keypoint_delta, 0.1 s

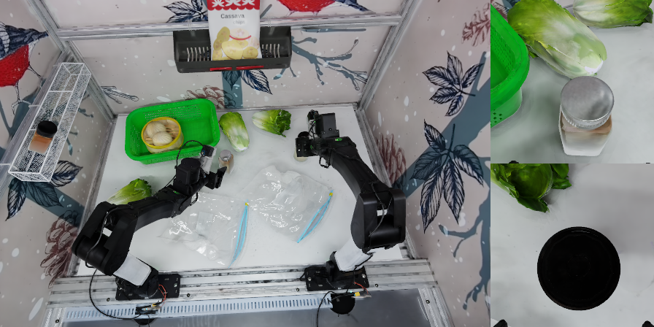R 220 820 584, -9 79 61, 99 0 14, 83. L -125 853 520, 41 47 78, 88 0 -47, 73. Camera 969, -1 85 53, 100 2 0

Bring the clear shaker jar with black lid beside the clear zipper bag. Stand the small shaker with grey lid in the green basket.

R500515509495500498504500500 L508509509503500499494500502
